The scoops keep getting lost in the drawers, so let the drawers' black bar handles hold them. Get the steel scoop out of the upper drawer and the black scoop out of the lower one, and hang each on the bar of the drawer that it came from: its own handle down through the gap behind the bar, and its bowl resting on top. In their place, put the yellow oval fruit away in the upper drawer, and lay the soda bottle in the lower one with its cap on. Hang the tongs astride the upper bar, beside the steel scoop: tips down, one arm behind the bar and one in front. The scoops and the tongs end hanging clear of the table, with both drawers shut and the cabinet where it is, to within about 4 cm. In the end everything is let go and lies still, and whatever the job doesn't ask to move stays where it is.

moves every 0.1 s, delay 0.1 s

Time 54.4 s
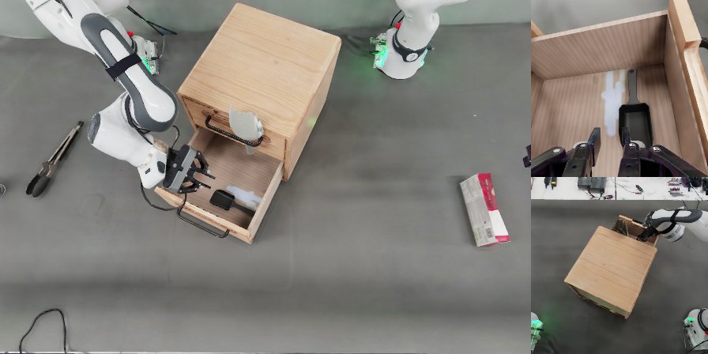C570 R451731328559580490458520411027e374607419

R502506503
R502506503498501500500
R502505502
R501504500
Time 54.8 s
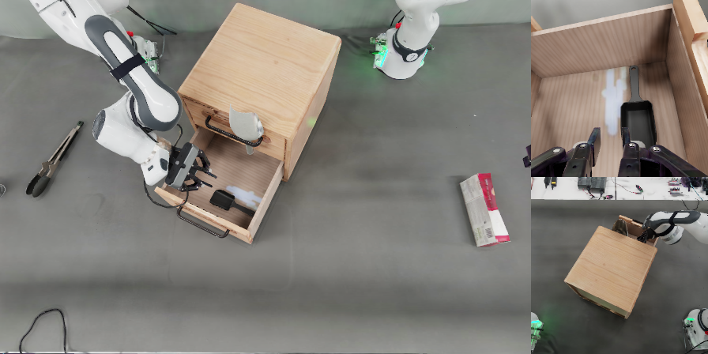C570 R452733330559580488457518412027e375607419

hold
hold
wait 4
R505513497
R509525494
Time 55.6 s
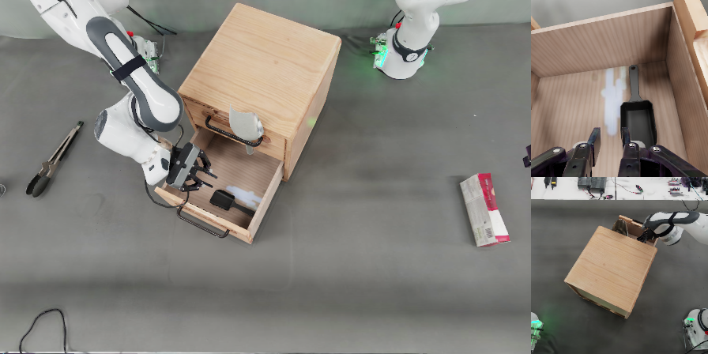C570 R452734330559580488457518412027e376609416

R513534492499499500500
R513531491
R514525493
R515524495
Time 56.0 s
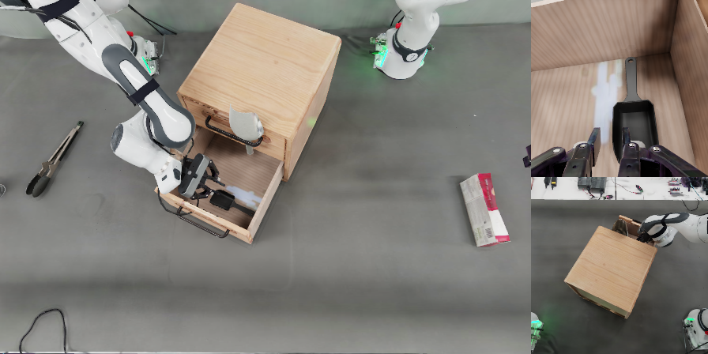C570 R457748327559580488458517411027e380616408

R513518497
R511512497
R505503498500500500473
R502500499500500500473
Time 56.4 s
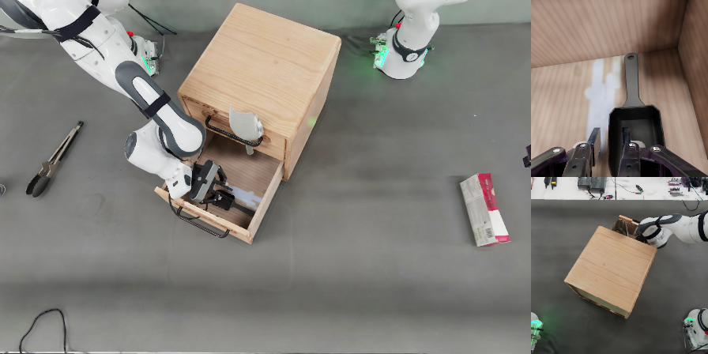C570 R462754326559580488458517411024e382621403

R499499500500500500477
R500499500500500500486
R499503502501500500490
R499505504501500500492
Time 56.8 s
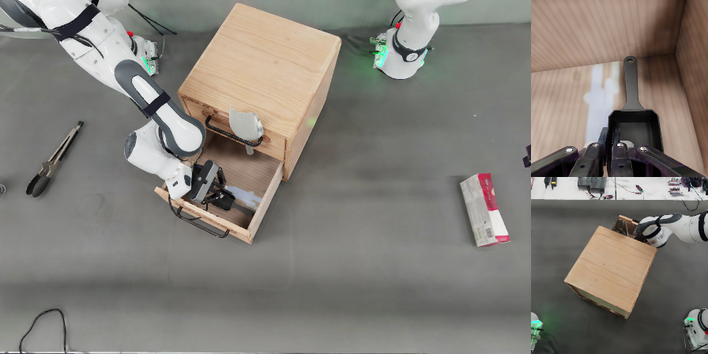C570 R462752325559580487458517411008e382620404

R498482503501499501493
R498460503500498502493
R494445503497493506495
R491448501494489509500
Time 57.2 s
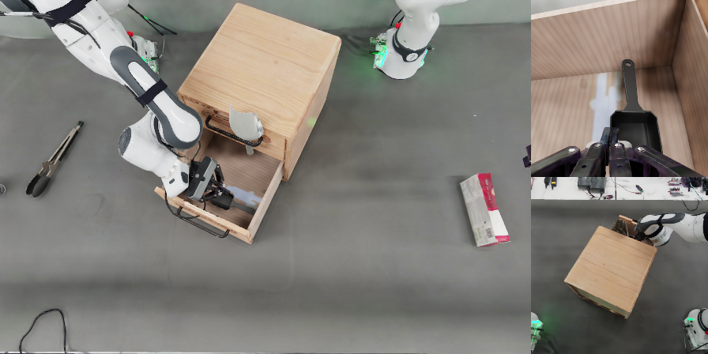C570 R461738324557581487462512408004e380615410

R488459498494488511500
R489462496493488511500
R490466495493488511496
R491470494493487511496
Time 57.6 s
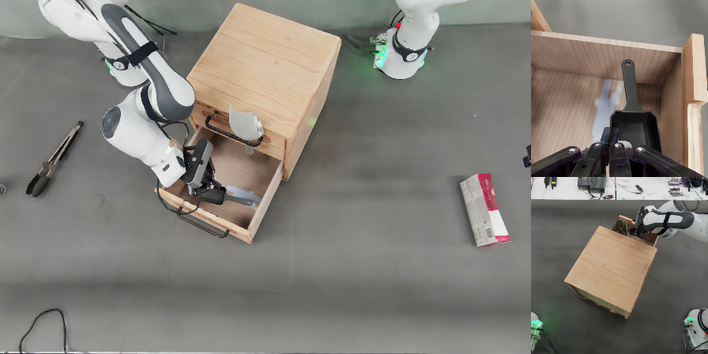C570 R457721323547587487479496402004e378607420

R490479491493488511496
R491483489493488511496
R493485490492488511496
R493485490492488511496
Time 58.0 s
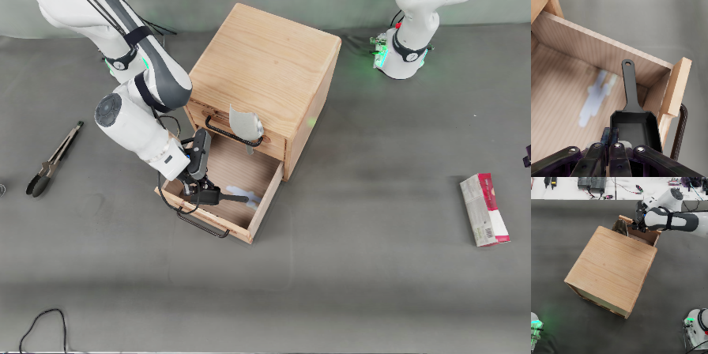C570 R454713318536592484500483401004e377605423

R491485490492488511496
R491485489493488511496
R492485488493488511496
R492486489492487511496
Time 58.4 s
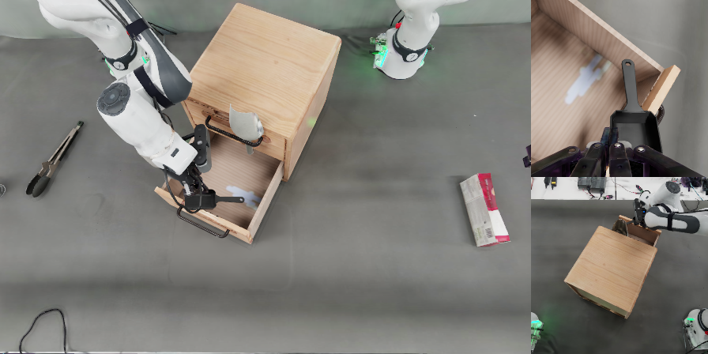C570 R451706313525595479522473406004e377605424

R493487489492488511496
R493487489492488511496
R493487488492488511496
R493488488492488510496
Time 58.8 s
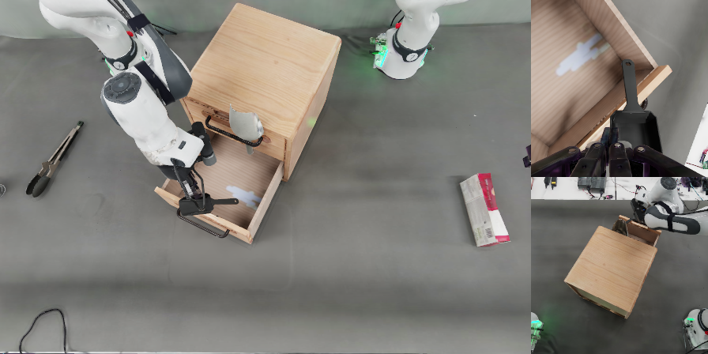C570 R449701308515594471544467417004e378605424

R493490488492488510496
R495490487492488511496
R496491487492488511496
R496491487492488511496
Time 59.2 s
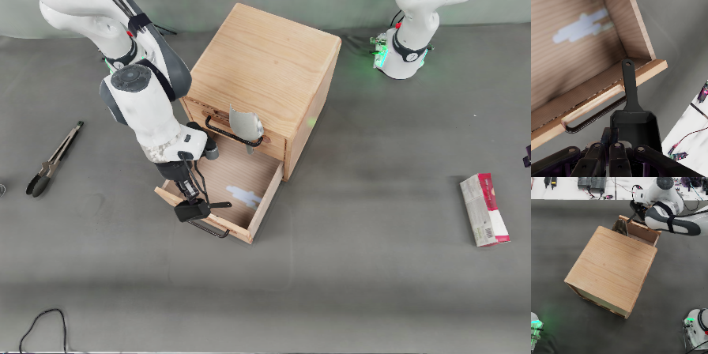C570 R447697303507592462565466431004e378605424

R495492486492488510496
R496492486491488510496
R497494486491488510496
R497493486491488510496
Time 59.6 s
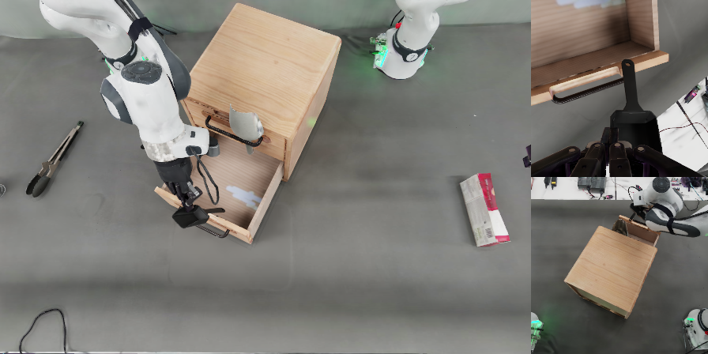C570 R446694297502587451581470450004e379606424

R496494488492489509496
R496494489494491508496
R498496492495492507496
R500497495497496503496
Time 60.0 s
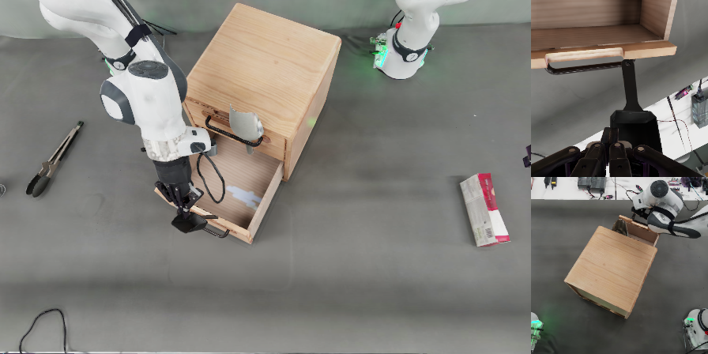C570 R445691293500583444591477465004e379606423

R499498496497497503496
R498497495496495505496
R498496493495494505497
R498497493495494505496
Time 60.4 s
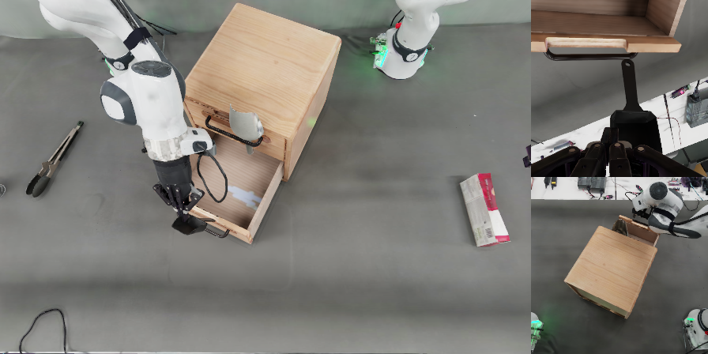C570 R445690290499580440594480473004e380606423

R498498496497496503497
hold
hold
hold
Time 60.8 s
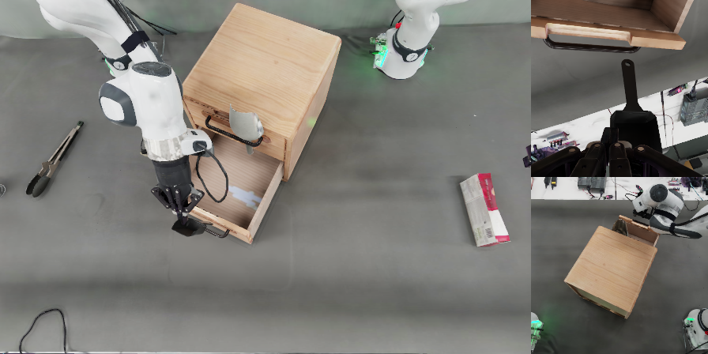C570 R444690289499578438596482477004e380607422

hold
R501512500499495503497
R502525500497490505497
R503534499496490504497
R503531498497493503497
R503527500498497502497
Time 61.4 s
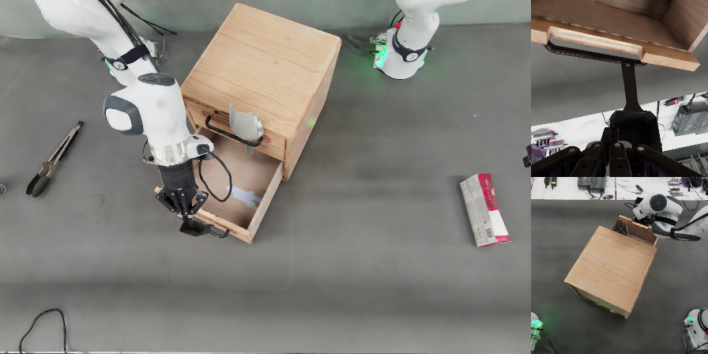C570 R445702289503576435599488490004e382609420

R504528501
R502530501
R501529501
R502527501
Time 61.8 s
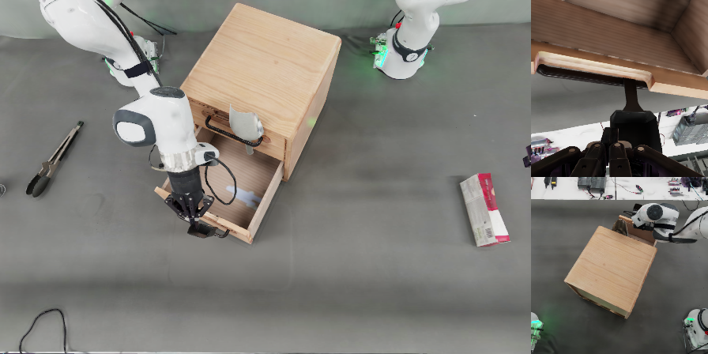C570 R446714290503576435599489491004e386612416

R502526501
R502519499
R501511498
R501502498
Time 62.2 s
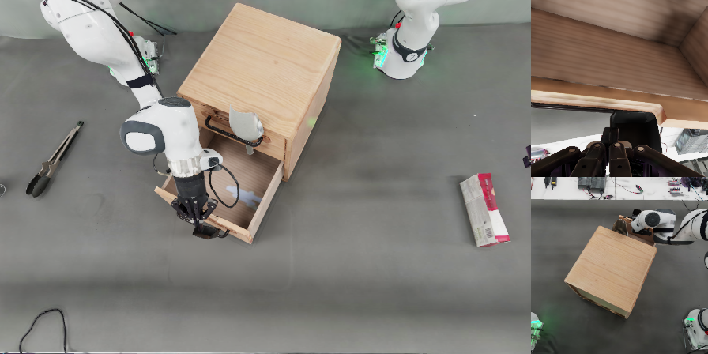C570 R446722291503575434599489491004e389615414

hold
R500501499500500500515
R500501499500500500515
R500501499500500500513
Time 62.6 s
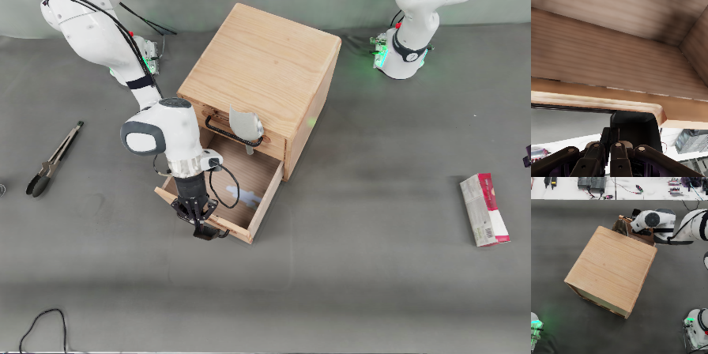C570 R446722291502575434599489491014e389615414

hold
R500479504
R499459509
R493446512501500500540
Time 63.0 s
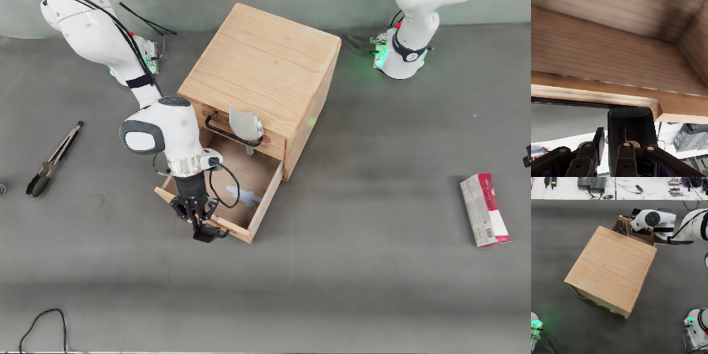C570 R447714291503575434599488491019e386613416

R489452513501500500540
R492478506501500500540
R497496503501500501540
R502506502501500501540
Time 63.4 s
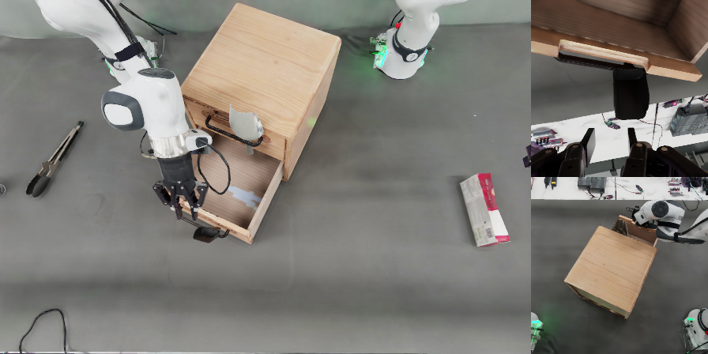C570 R444702294503575434599488491047e380606423

R501501500501500500540
R499498500500501500533
R499500501500500500524
R500500501500500500516
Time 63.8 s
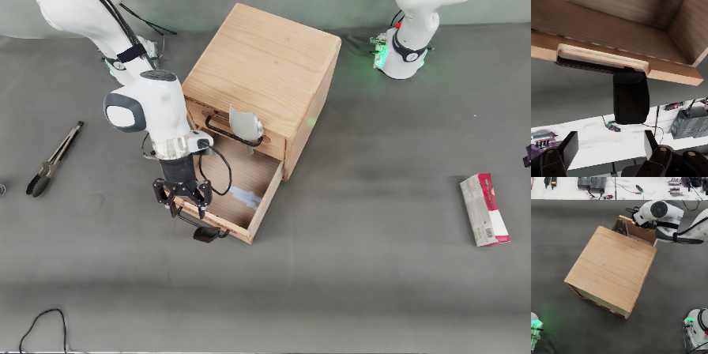C570 R444702294503575434599488491081e380607423

R500500501500500500507
hold
hold
R493502498500502500500e499500499
R472507493501505501500e495500497
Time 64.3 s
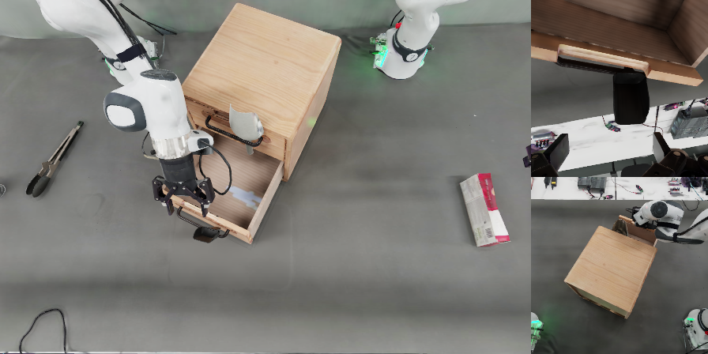C570 R443702294502576435599488490089e379607422

R444514487501510503500e489499495
R416520483500515504500e483499493
R397524486500519504500e478499492
R381526492500522504500e474499493
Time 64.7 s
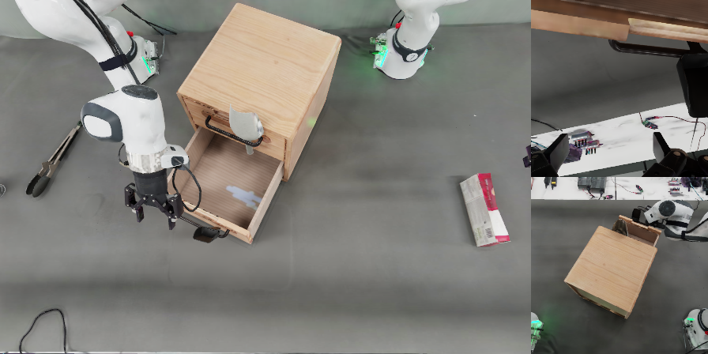C570 R410711288484576437594494468089e373606420

R368526501499524505500e471498494
R362526512498525506500e469499496
R360526525498525506500e468499499
R363523536498525506500e468499501
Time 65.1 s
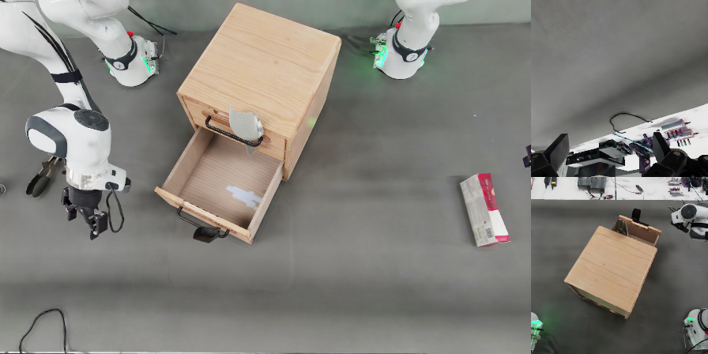C570 R349722293454573449575500434089e361606418

R370519546497524506500e469498505
R381516554496522507500e471498507
R395514558496520506500e474498509
R412511558496518505500e477499510
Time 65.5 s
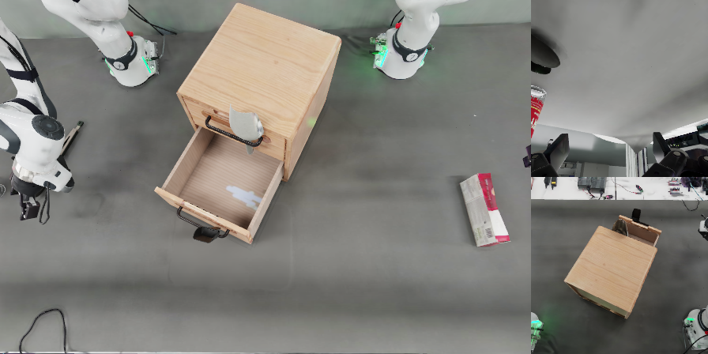C570 R295730316433565466547502412089e348605420

R429508553496515505500e481499510
R445506546497511504500e485499509
R462505535498508503500e490499507
R479501519498504501500e495499504
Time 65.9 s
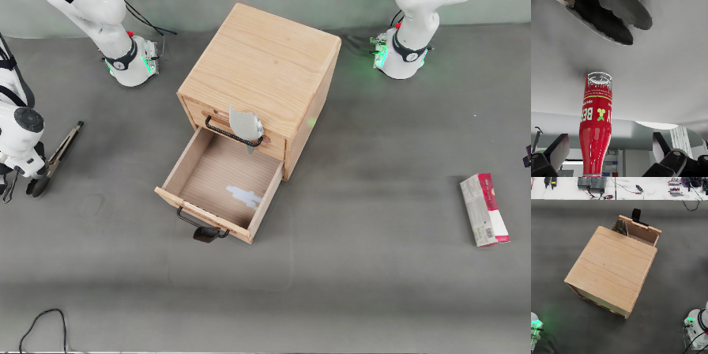C570 R269733336424560477529500404089e342605424

R495500505e499500501
hold
hold
hold
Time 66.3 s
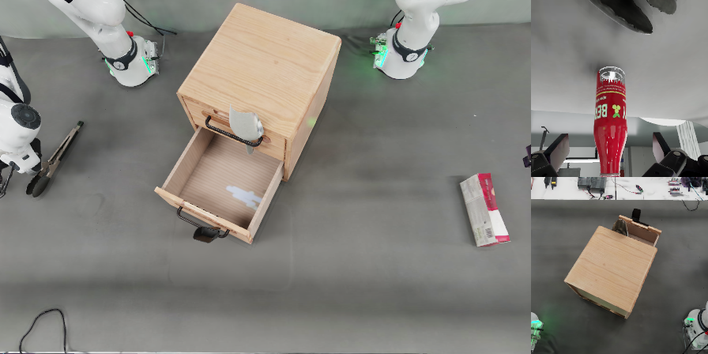C570 R268733337423560477529499404089e340605424

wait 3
R488507499
R476514498
R469520494
R471520492
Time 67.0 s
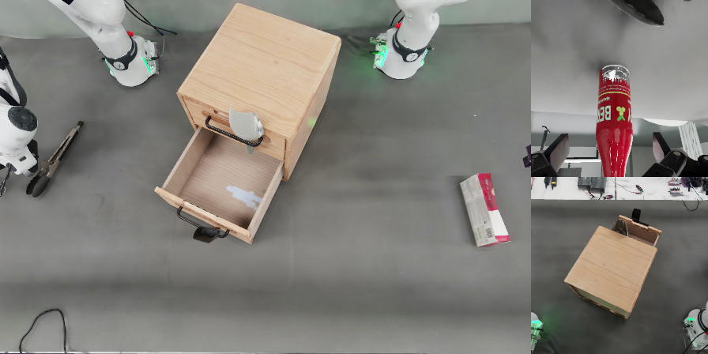C570 R260738337423560477528500404089e337608420

R476518490
R476518491
R482514493
R488509494
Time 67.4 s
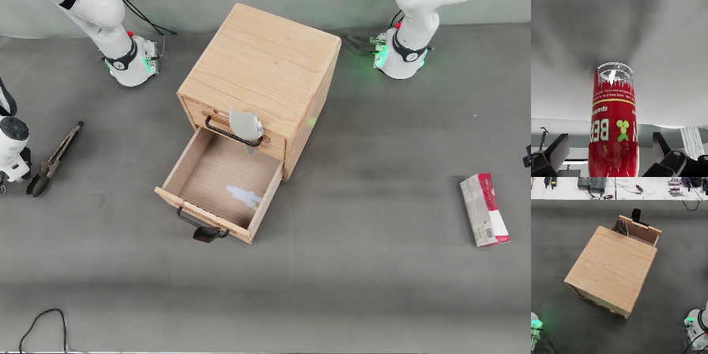C570 R251745334423560477528500404089e331614414

R496503497500500500460
R498500498500500500460
R499500500500500500460
R499500500500500500460
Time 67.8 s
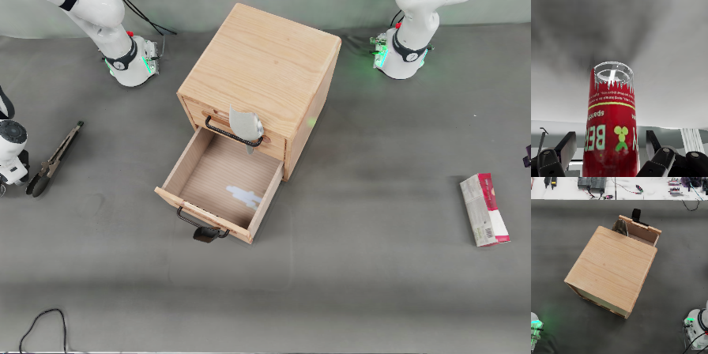C570 R250745333423560477528500404067e330615412

R500500500500500500460
R500500500500500500460
R500500500500500500460
R500500500500500500460
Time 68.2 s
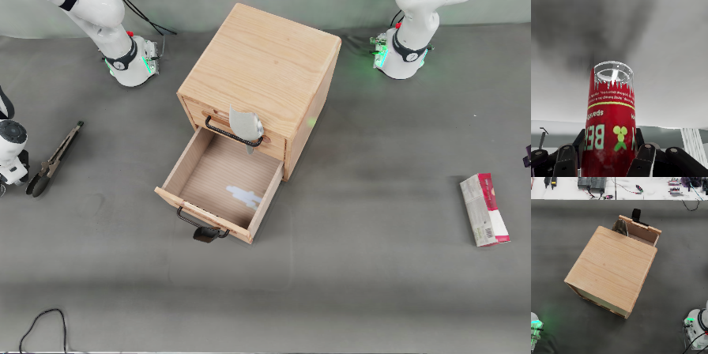C570 R250745333423560477528500404052e331614413

R502478500500501499460
R505457500500501498490
R517446500500503492490
R528456502500506486490
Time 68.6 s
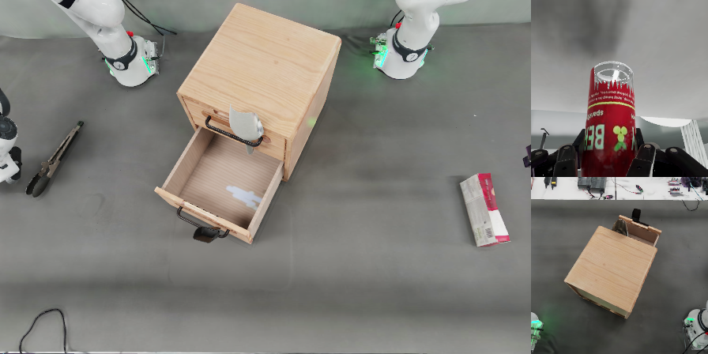C570 R252731333426563478526497404051e334609420

R533464501502507483490
R534461499502507484490
R534460502501507484490
R534462502501507484490
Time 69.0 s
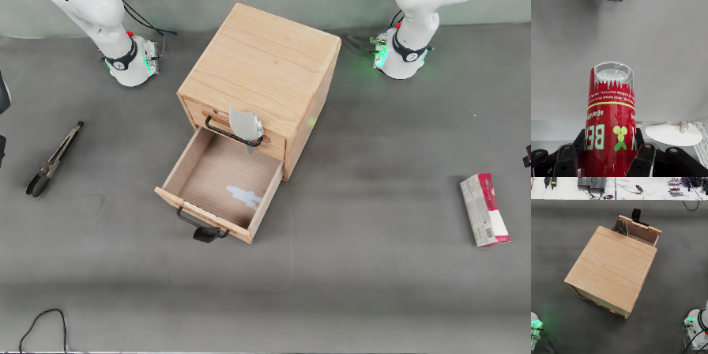C570 R266715332441579485515493401051e342601433

R534462501501507483490
R534461500501507483490
R534460499501507483490
R533461499501506484490
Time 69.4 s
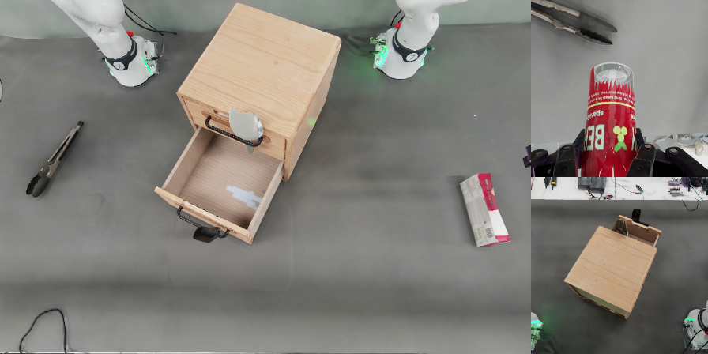C570 R280699333460591491501491400051e349598441

R519477499501503491490
R506493500
R499505500
R499501499
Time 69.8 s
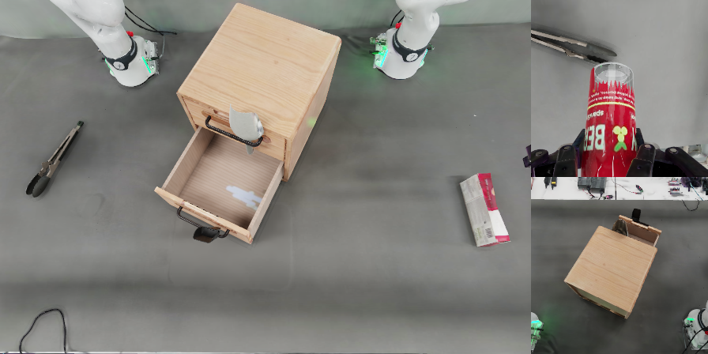C570 R285694332468594493498492400051e351597444

R499497500
hold
hold
hold
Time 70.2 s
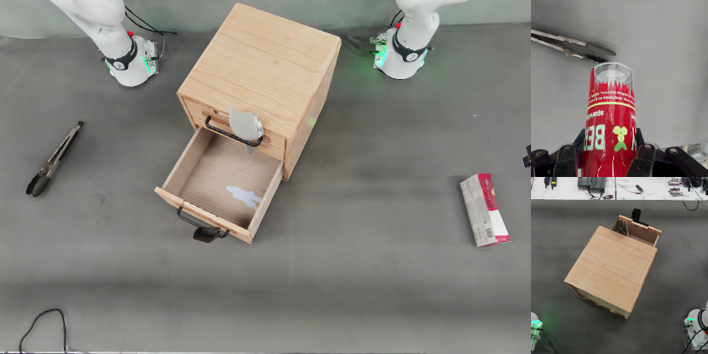C570 R285693332467594493498492400051e351597443

hold
R506501496499500499490e500500499
R522504486497500496490e501500497
R545508473494501491490e501501494
R568511463493501488490e502502490
R586512458492502485490e504502487
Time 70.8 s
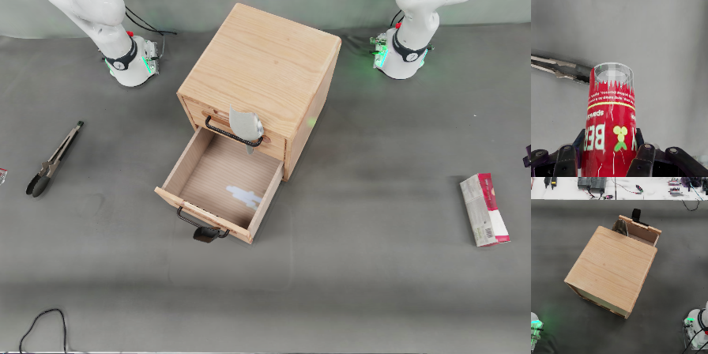C570 R302696323477596487496485401051e352597441

R603511457492503482490e506503485
R616511460493504479490e508503484
R627510467495505477490e511504483
R634508476497506476490e515504483
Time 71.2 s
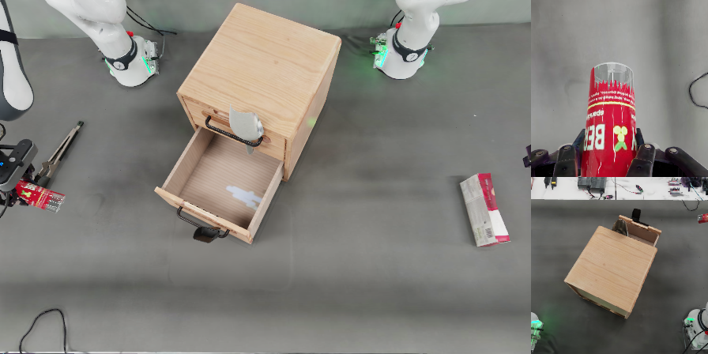C570 R352701307505597478485479404051e356599436

R636506488500506476490e519504485
R635505499502507477490e523505487
R630504509504508478490e524505489
R620504518506508480490e524505491
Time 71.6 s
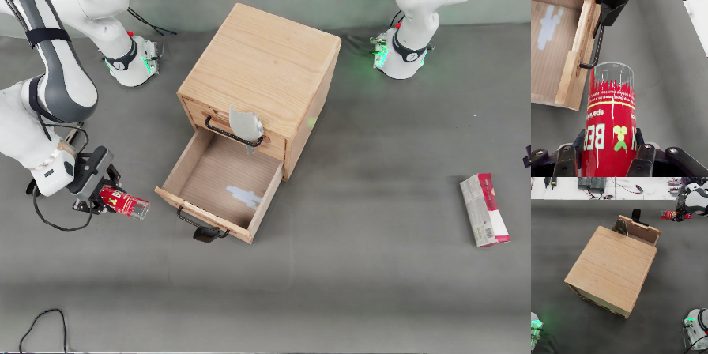C570 R410703307535591478469489405051e364601430

R608504525508507481490e523505494
R593503527508507484490e522505496
R579503528508506487490e519504498
R562502526507505490490e516503499
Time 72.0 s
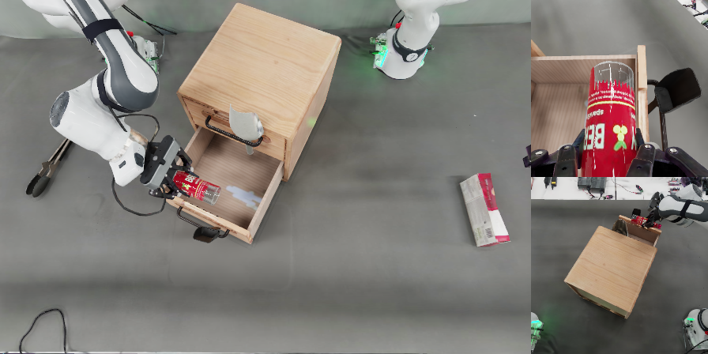C570 R452705320554583485460510409051e373602429

R544502519506504493490e512503500
R523501510503503496490e507502500
R508500502e502501500
hold
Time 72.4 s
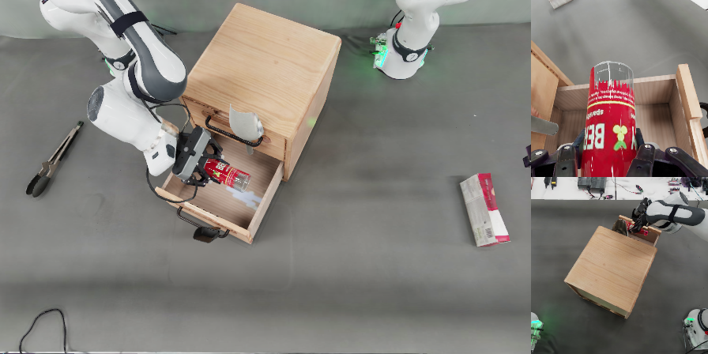C570 R465706326559580487457517411051e377603429

hold
hold
hold
hold
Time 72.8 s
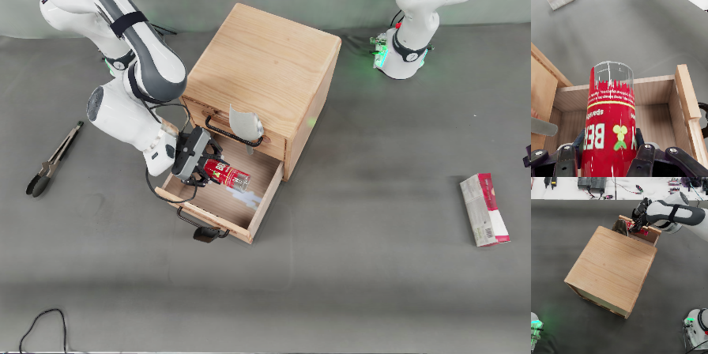C570 R465706325559580487457517411051e377603428

hold
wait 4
R500515500
R500530500
R499534499
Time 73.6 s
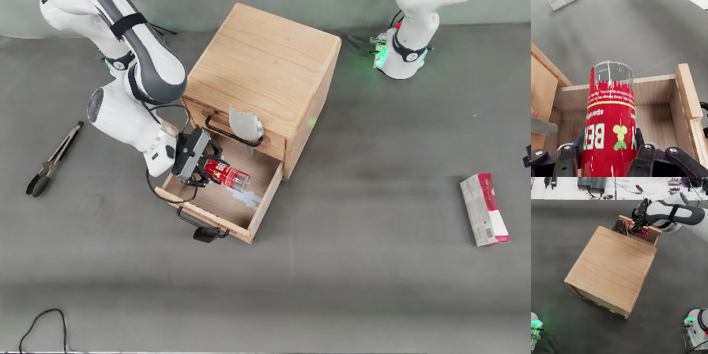C570 R464711326559580488458518411051e378604427

R500531498
R501527499
R500527499
R500531498
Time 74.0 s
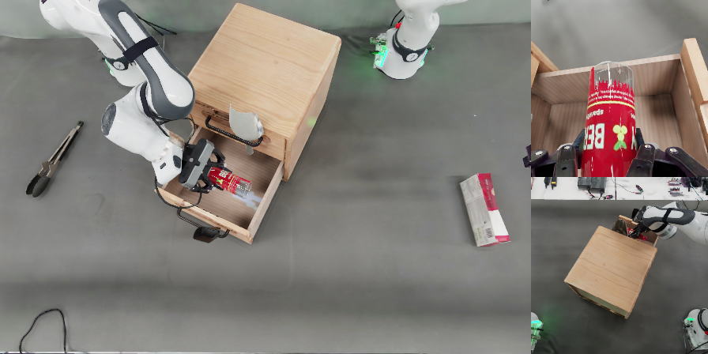C570 R464724326559580488457518411051e382608421

R502530498
R501528498
R500530498
R501530498
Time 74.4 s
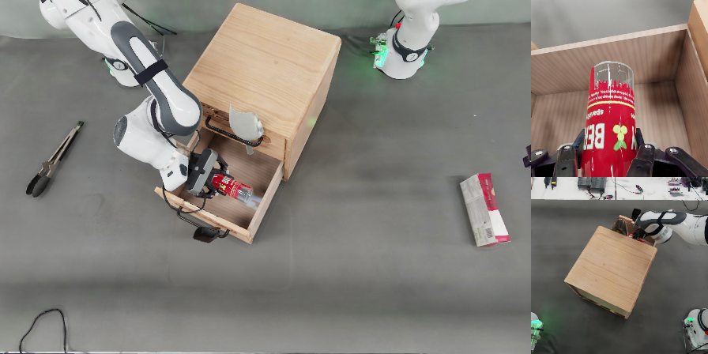C570 R464736326559580488457518411051e386613415

R500529499
R500531498
R502529498
R501522499
